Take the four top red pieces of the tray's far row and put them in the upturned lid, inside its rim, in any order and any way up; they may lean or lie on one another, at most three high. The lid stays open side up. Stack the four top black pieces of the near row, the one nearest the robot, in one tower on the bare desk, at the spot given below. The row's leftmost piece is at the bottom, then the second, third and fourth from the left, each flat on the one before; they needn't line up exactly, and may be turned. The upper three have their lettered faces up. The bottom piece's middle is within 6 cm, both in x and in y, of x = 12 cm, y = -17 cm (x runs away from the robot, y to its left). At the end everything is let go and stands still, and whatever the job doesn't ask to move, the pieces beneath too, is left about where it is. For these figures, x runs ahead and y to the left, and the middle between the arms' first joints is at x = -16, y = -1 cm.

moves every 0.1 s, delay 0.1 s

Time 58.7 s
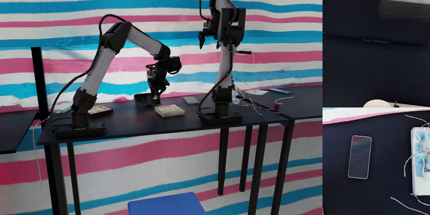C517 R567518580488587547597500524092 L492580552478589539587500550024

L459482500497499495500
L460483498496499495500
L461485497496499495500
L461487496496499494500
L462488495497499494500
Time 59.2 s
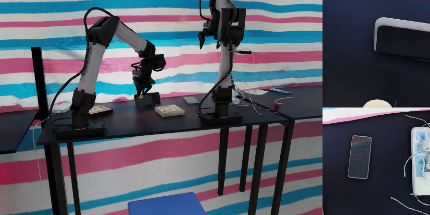C517 R567518580488587547597500524092 L474578549477593531584503554024

L462488494497499494500
L462489493496499494500
L462490492496499494500
L463491491496499494500
L463492490497500494500
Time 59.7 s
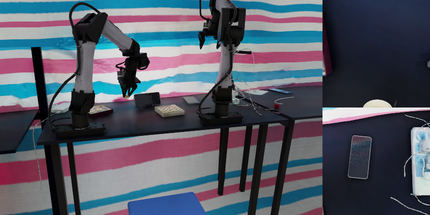C517 R567518580488587547597500524092 L456578545479595521581505558024

L464493490497500493500
L464495490497500493500
L465496490496500492500
L465497489496500493500
L466499487496500492500
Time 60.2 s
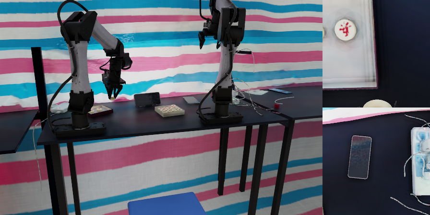C517 R567518580488587547597500524092 L439579539483598512578506562024

L467501485497500492500
L470501486497500492500
L483498493499502493500
L488500496500502493500
L489502495501502494500
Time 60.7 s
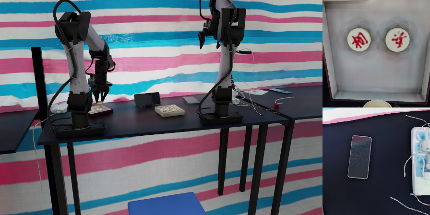C517 R567518580488587547597500524092 L426582532488599503575507565024

L488503495501500494500
L490501497502501495500
L494498501503501495500
L497498502503501496500
L499499504504501497500
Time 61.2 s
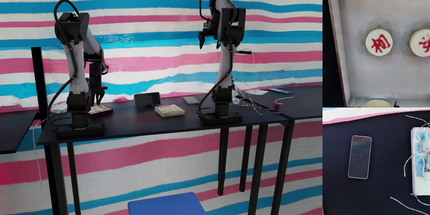C517 R567518580488587547597500524092 L422586528492600499575506566024

L499501503504500497500
L498502503503500497500
L498500503503500497500
L499500504503500497500
L500501504503500498500
